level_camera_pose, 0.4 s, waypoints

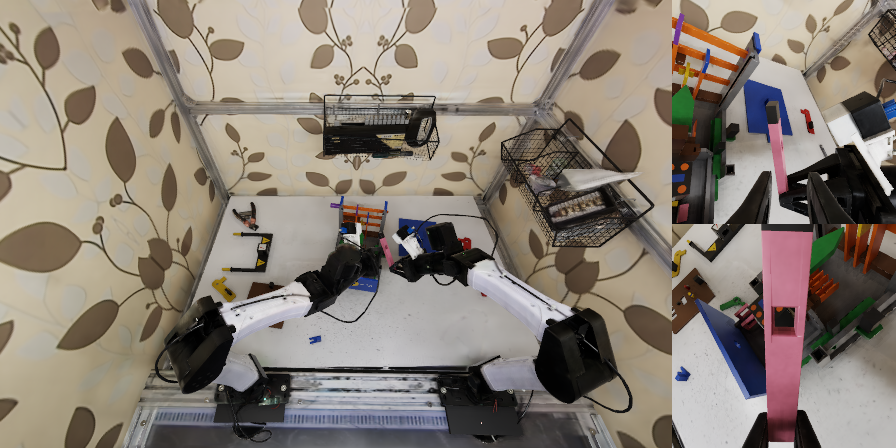R 173 732 425, -64 70 32, 70 35 63, 15. L 106 657 433, 63 33 71, 71 -61 -34, 26. Camera 889, -1 78 63, 100 1 0
R543683356436570532570535563015 L526664358563533571571439466026

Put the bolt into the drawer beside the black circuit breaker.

R538674357429561535562532571000 L527663359562532571571438466026
